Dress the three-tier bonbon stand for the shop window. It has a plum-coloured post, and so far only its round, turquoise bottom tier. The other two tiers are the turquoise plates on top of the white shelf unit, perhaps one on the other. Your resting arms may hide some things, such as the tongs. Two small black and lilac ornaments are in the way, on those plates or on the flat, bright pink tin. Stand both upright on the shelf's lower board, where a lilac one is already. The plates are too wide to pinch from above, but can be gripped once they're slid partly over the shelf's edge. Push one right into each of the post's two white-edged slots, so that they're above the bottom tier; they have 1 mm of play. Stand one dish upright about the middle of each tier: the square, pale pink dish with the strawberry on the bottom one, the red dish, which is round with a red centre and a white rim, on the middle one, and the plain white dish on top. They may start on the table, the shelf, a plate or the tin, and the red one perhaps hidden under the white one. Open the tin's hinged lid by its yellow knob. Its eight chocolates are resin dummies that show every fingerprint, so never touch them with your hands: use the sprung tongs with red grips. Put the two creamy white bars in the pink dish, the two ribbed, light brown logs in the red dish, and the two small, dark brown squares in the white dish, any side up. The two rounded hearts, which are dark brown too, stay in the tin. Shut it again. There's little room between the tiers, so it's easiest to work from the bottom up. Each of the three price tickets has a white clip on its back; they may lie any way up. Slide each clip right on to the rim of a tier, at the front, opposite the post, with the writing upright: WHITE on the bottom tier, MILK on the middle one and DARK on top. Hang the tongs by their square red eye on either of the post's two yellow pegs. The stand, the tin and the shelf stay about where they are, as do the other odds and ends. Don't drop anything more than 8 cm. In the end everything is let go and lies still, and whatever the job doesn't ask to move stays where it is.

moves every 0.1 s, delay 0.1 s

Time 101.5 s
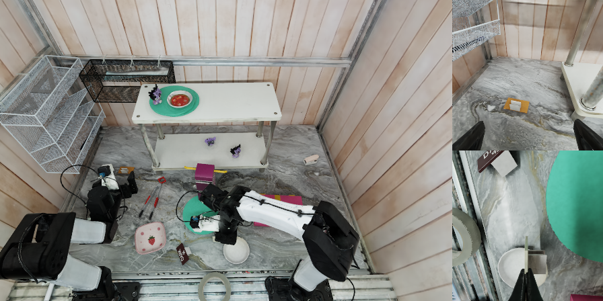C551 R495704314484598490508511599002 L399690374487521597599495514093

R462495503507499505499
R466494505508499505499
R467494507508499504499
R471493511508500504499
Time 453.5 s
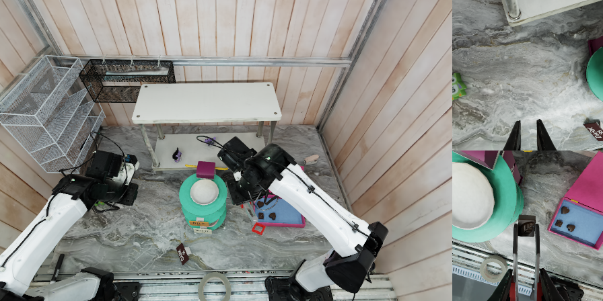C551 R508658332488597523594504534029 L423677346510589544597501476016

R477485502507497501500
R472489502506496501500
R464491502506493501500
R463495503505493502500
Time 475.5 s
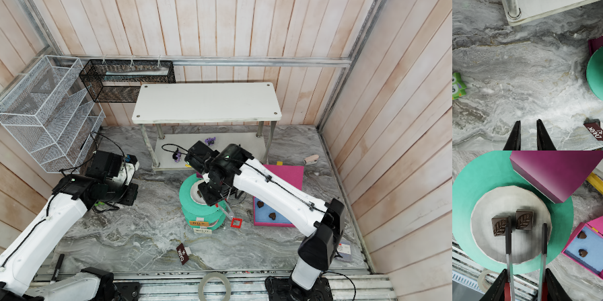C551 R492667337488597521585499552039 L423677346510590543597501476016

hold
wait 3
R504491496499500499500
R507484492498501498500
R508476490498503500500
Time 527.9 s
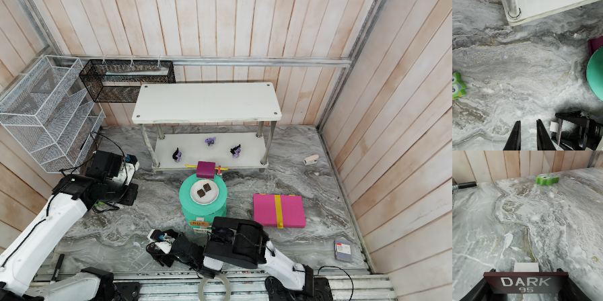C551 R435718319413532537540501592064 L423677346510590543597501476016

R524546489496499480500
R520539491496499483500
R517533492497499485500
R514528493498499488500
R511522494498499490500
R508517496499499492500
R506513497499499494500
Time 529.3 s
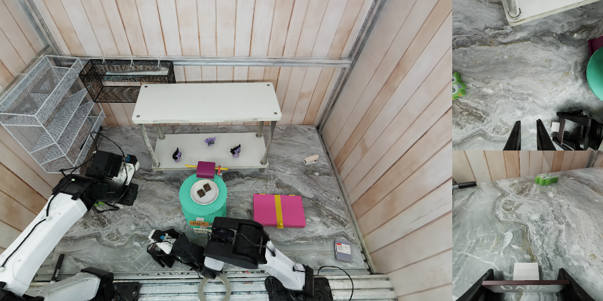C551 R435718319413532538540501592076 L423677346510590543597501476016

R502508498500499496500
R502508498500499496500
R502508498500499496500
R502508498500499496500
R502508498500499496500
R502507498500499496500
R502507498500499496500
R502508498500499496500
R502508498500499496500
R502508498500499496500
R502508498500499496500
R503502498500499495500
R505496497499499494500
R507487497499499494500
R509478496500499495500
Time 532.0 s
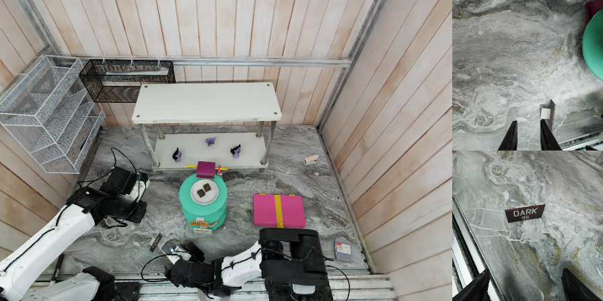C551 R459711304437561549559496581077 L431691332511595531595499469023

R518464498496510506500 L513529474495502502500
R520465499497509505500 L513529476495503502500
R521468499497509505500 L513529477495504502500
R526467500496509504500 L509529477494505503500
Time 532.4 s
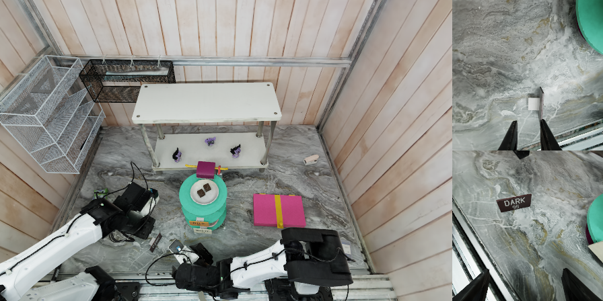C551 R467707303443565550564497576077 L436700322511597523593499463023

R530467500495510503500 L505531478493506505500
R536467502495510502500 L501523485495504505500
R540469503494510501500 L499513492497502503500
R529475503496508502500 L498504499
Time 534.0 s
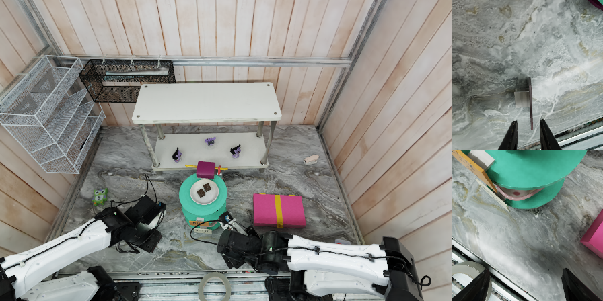C551 R509694313473585544582497557077 L437708317508598517590500457023

R510466521501502508500
R510466522501501508500
R507468521502501508500
R509466524503501508500
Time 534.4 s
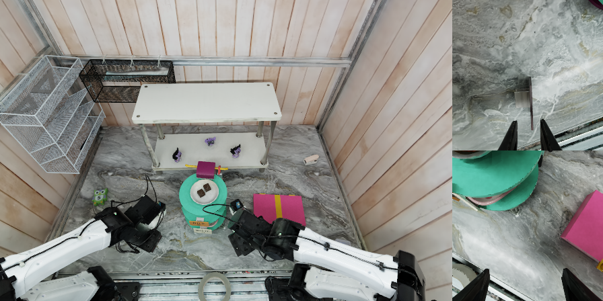C551 R517691320478588543588498548077 L437708317508598517590500457023

R510467525503500507500
R506468522504500507500
R508469524504500506500
R510470526504499504500
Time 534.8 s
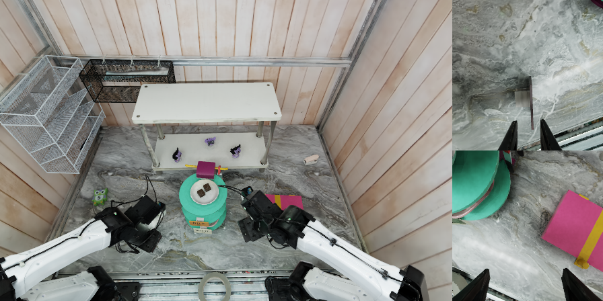C551 R523689325480590540589500545077 L437708317507598516590500457023

R508472525505500505500
R511470527506501505500
R512470529505500504500
R513470530506501504500
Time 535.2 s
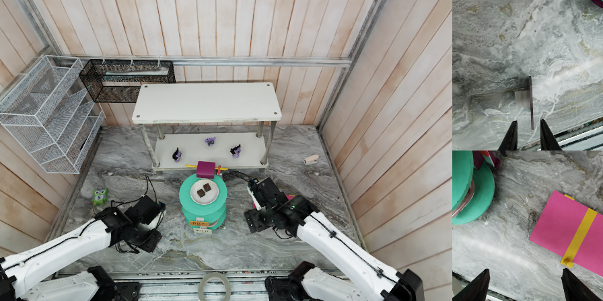C551 R530687332485592537592500538077 L437708317507598516590500457023

R512470531507502504500
R509472526508501504500
R508472526508502504500
R507472525509502504500
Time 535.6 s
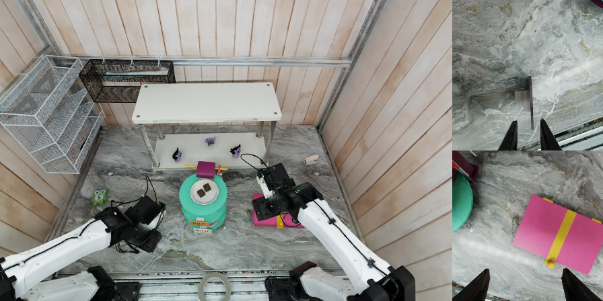C551 R537685339489593535595499532077 L437708317507598516590500457023

R503473521509501504500
R501473519509500504500
R500473518510500504500
R501474518510500504500
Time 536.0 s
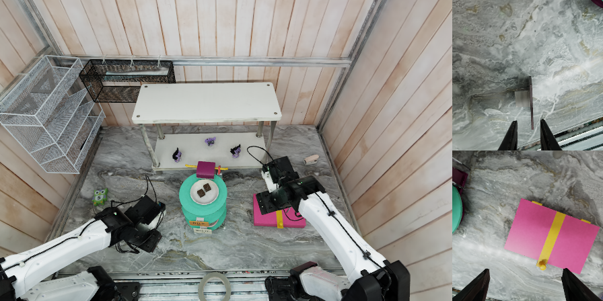C551 R540684342491594534596499528077 L437708317507598516590500457023

R501474518510501504500
R501474518510501504500
R500473518510501504500
R499474516511500504500
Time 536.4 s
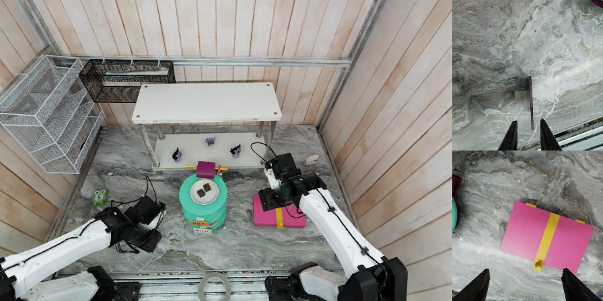C551 R542684344492594534597499525077 L437708317507598516590500457023

R497475515511499504500
R495475513511498504500
R495475513511498504500
R495475513511498504500
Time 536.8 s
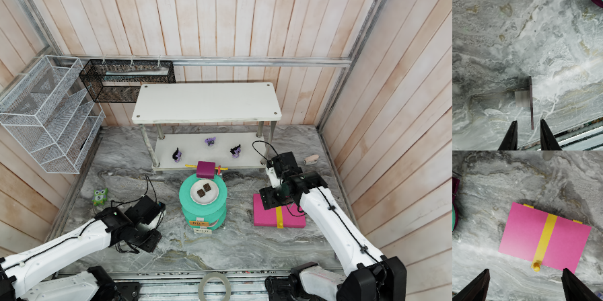C551 R542684344492594534597499525077 L437708317507598516590500457023

R495475513511498504500
R495477512510499503500
R496483509508499503500
R498490506505500502500
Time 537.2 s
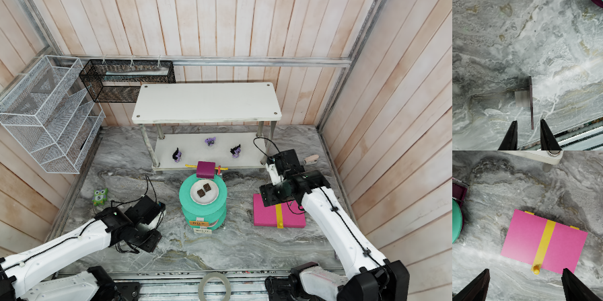C551 R541679347490591540597500526077 L437708317507598516590500457023

R499496503
hold
hold
hold
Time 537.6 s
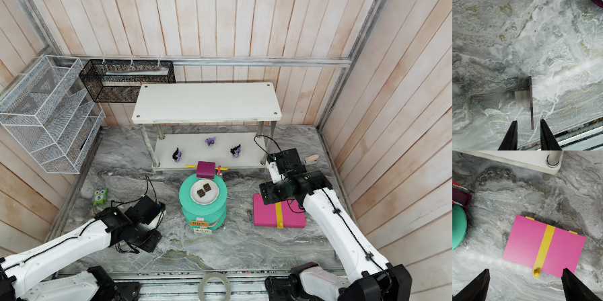C551 R541678348489590542597500526077 L437708317507598516590500457023

hold
L503504502501498499500
L507508504502497499500
L507513505503498499500
L508513507503499498500
L506510508503500498500
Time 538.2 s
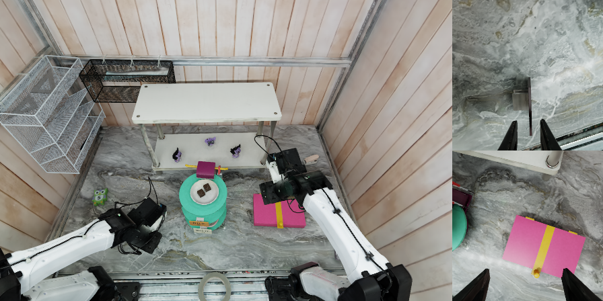C551 R541678348489590542597500526077 L437712316506599516591501459023

L507505508503500497500
L505504507503500498500
L504505505
L502507503501500499500
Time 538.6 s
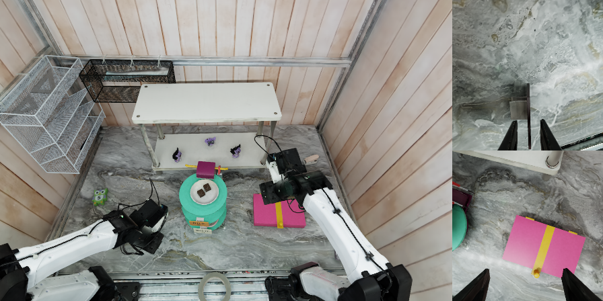C551 R541678348489590542597500526077 L438714317507598517591500459023

L501508503
L502506503501500500500
L503503503
L503500504
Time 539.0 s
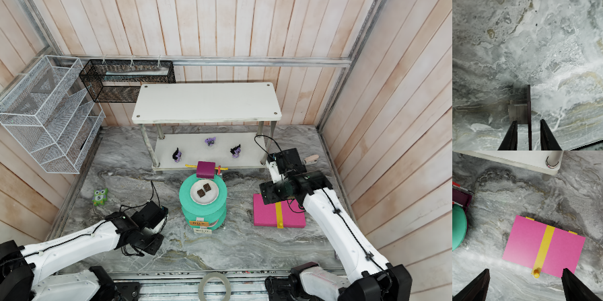C551 R541678348489590542597500526077 L438716317506599516591501459023

L502499504
L502499504
L502499504502500499477
L502499503501500499477
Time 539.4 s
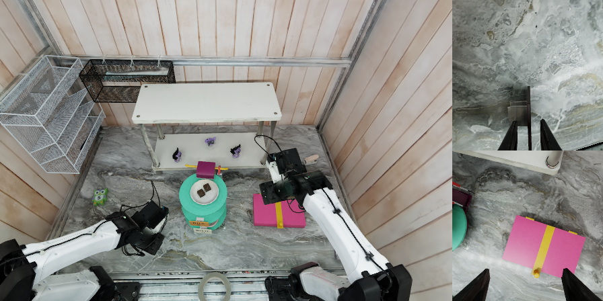C551 R541678348489590542597500526077 L438716317506598516591501459009

L501499502501500499491
hold
hold
hold
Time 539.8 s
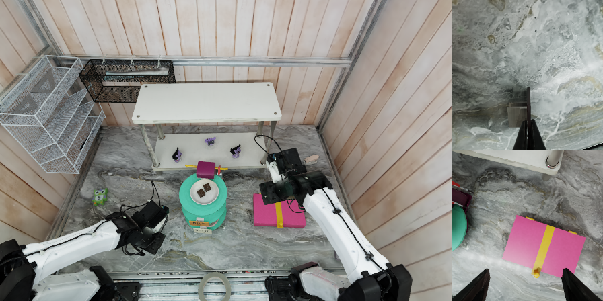C551 R541678348489590542597500526077 L438716318507598517591501459003

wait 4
L499491497499502500498
L498483494498504501498
L500475490500512500498
L504470488502519498498
L508467486504522495498
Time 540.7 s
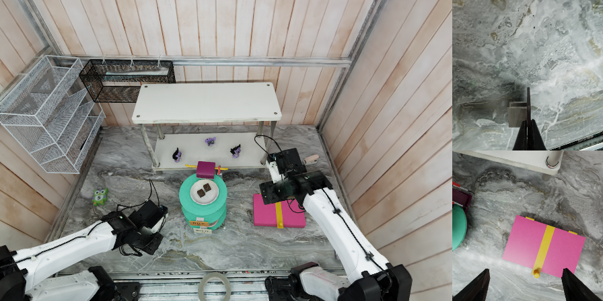C551 R541678348489590542597500526077 L438711317509598519588501453003

L510467484504524495498
L514467484504524495498
L516467485504524495498
L519467486503524495498
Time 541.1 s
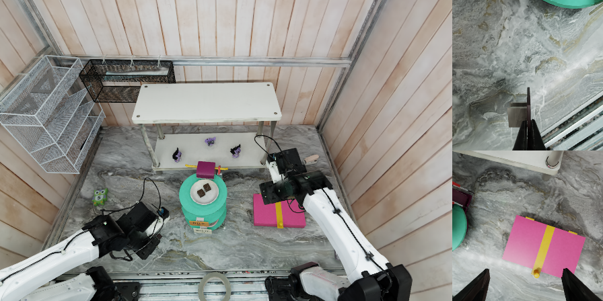C551 R541678348489590542597500526077 L441702313519596522575500434003

L521467487503524496498
L525468488501525497498
L527469489501526498498
L529471490499525501498
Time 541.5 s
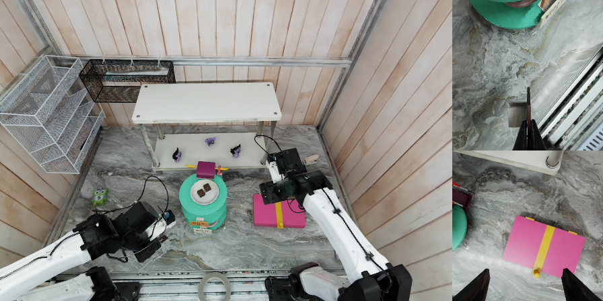C551 R541678348489590542597500526077 L448692310527594520558500419003

L530473489498525502498
L531474489497525504498
L530475489497525504498
L530475490497526505498
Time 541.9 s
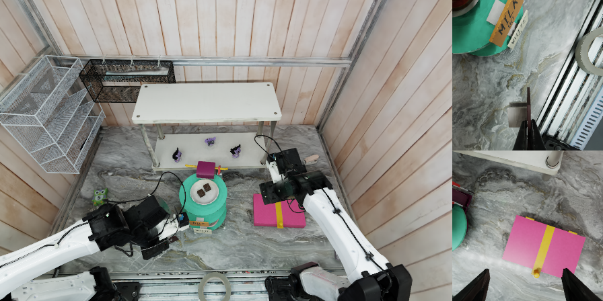C551 R541678348489590542597500526077 L458685308528595512537501407003

L530476490497526506498
L530477492498527507498
L530479493498527507498
L529482498499527507498
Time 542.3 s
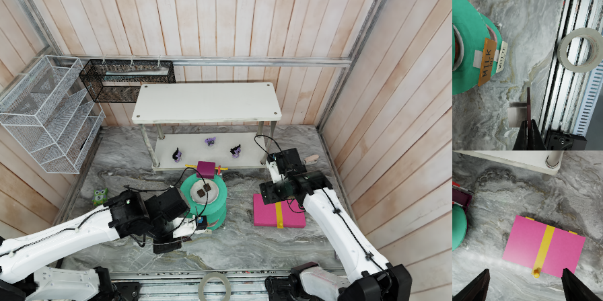C551 R541678348489590542597500526077 L469677308524597505512503401003

L528484502499527507498
L518490501498521505498
L514493503498517504498
L511495504498513504498
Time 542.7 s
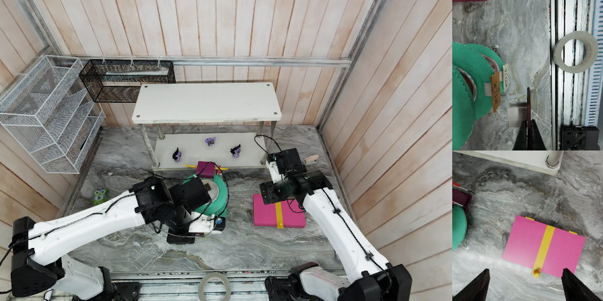C551 R541678348489590542597500526077 L476674310519598502491504400003

L515494507498511503498
L516495508499510502498
L509497504498507501498
L506497504498505501498
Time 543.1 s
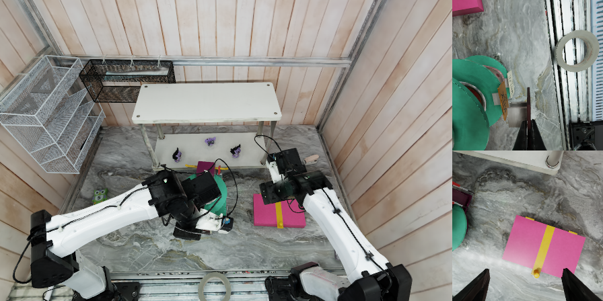C551 R541678348489590542597500526077 L481673313517599501482504402003

L505497504498503500498
L508498505498502500498
L508499505
L509499505
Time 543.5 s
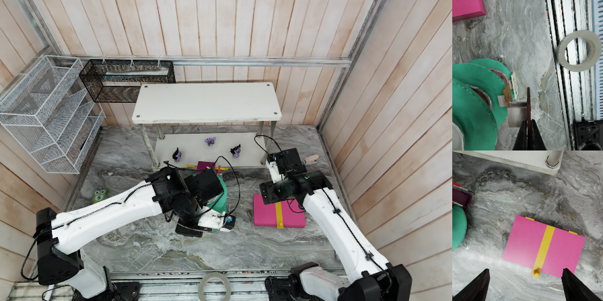C551 R541678348489590542597500526077 L483672315517599501480505402003

L508498506
L506499503
L504499501
L502499499
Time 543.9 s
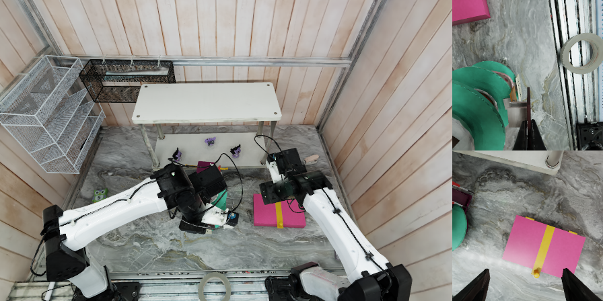C551 R541678348489590542597500526077 L484672316517599501480505402003

L503499499
L503499499
L503500499
L502500499
hold
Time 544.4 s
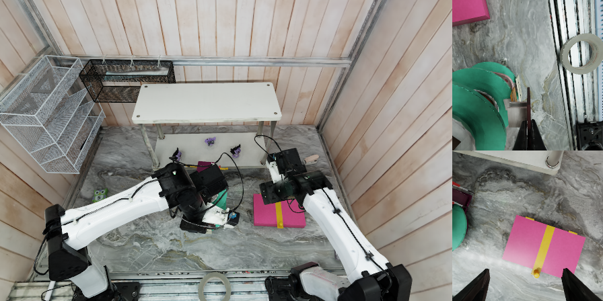C551 R541678348489590542597500526077 L485672316517599500480503402003

hold
hold
hold
hold
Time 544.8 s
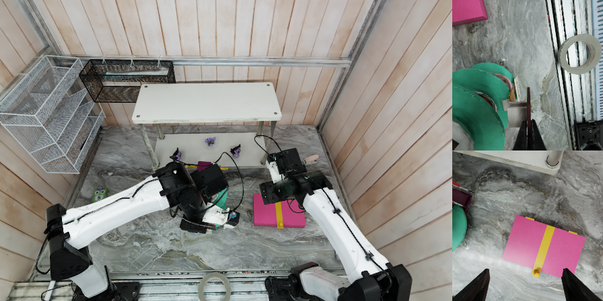C551 R541678348489590542597500526077 L485672316517599499479502402003

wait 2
L499500502
L498501504500499500498
L498501505
L498501506500498500498
L499501503
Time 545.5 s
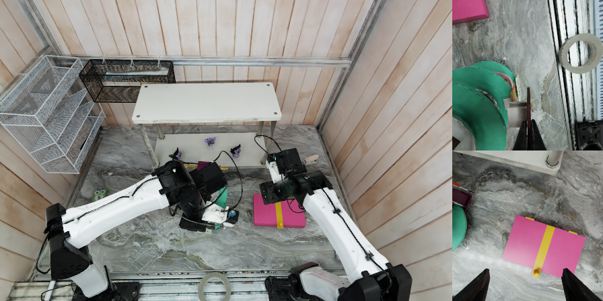C551 R541678348489590542597500526077 L484672317517599499481502402003

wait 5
L500501501
L500502501
L500502501
L500502501
L500502501
L500502501
L500502500
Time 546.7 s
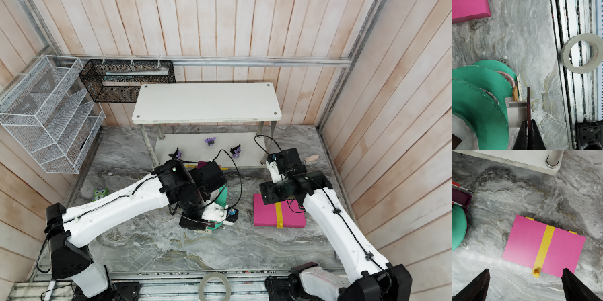C551 R541678348489590542597500526077 L484672318517599499481502402003

L500502500
L499502499
L499502499
hold
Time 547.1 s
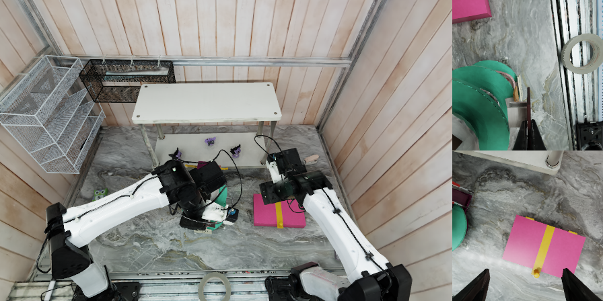C551 R541678348489590542597500526077 L484673318517599499481502402003

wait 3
L499499501
L499500502500499501498
L498500503
L498500504500498501498
L497500506
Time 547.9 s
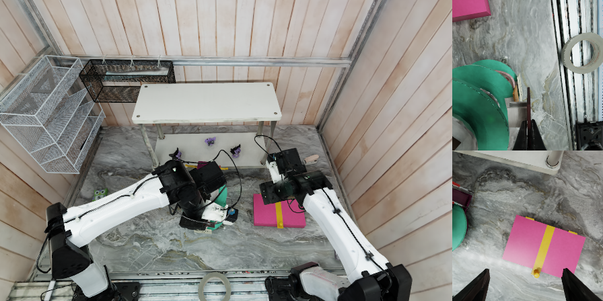C551 R541678348489590542597500526077 L484673319517599499482502402003

L497500506500497501498
L496500507
L496500507500497501498
L495500508500497501498
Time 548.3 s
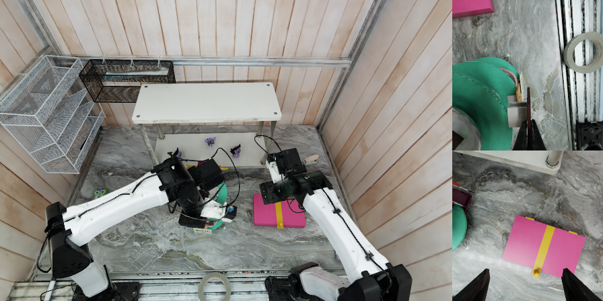C551 R541678348489590542597500526077 L483673320517599499484502401003

L495499508500497501498
L497499506
L496499506500497500498
L496499506
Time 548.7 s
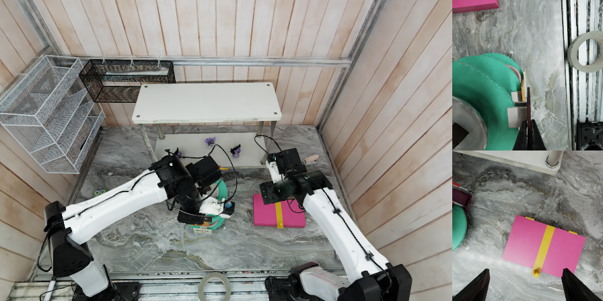C551 R541678348489590542597500526077 L481673322517599500487502401003

L497499505
L496499505500498500498
L496499506500497500498
L496499505
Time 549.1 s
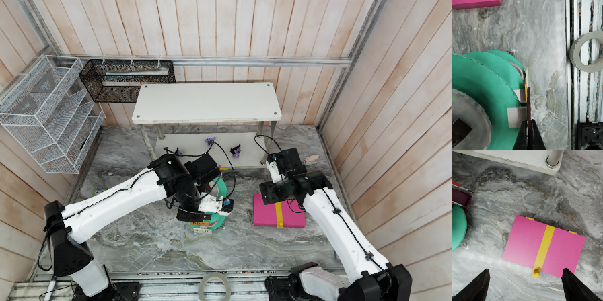C551 R541678348489590542597500526077 L480673324517599500489502401003

L497499504
L498499502
L499499501
L499499501
L499499501
L499499501
L499499501
L499499501
L499499501
L499499501
L499499501
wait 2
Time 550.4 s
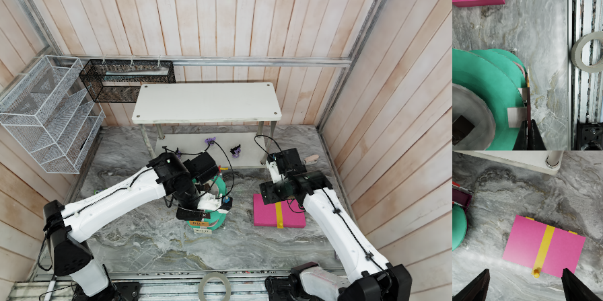C551 R541678348489590542597500526077 L480673325517599500491502400003

hold
L498499502
L498498502
L499498502
hold
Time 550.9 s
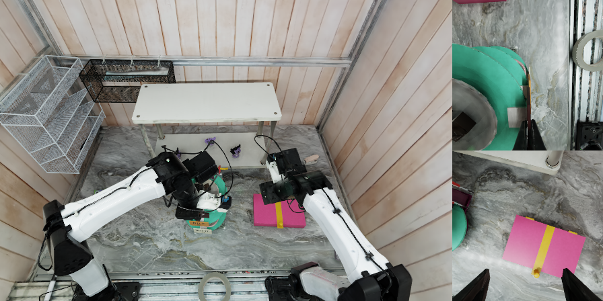C551 R541678348489590542597500526077 L479673325516599500492502400003

L502499500
L502499500
L502499500
L502499500
L502499500
L502499500
L502499501
L502499501
L502499500
L502499500
L502499500
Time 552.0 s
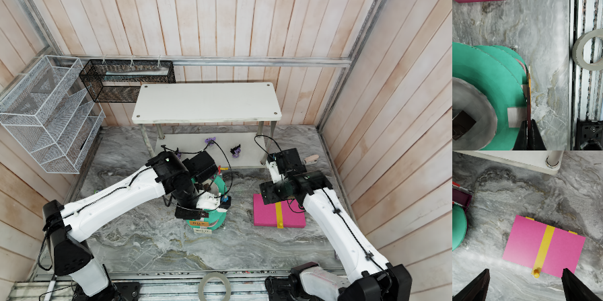C551 R541678348489590542597500526077 L479672325516599500491502400003

L502499500
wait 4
L501500501501500500515
L501500501501500500515
L501500501501500500512
L498502500
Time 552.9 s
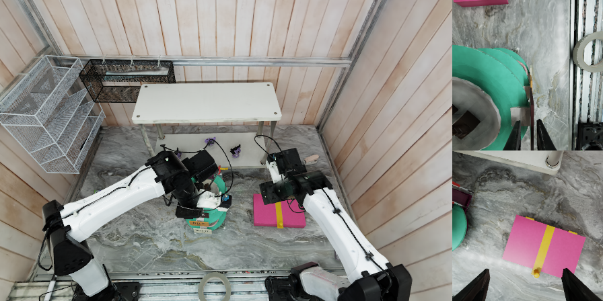C551 R541678348489590542597500526077 L480672326518598501491503400016

L497503499
L497503499
L494493496498499503500
L492484493497499504500
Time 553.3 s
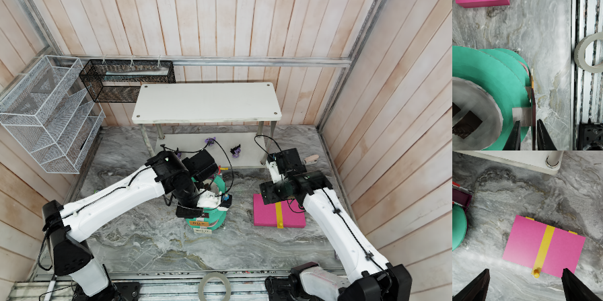C551 R541678348489590542597500526077 L480672326518598502491503400016

L492476492498499503500
L491475491499499502500
L486479485499499502500
L483482481499499501500
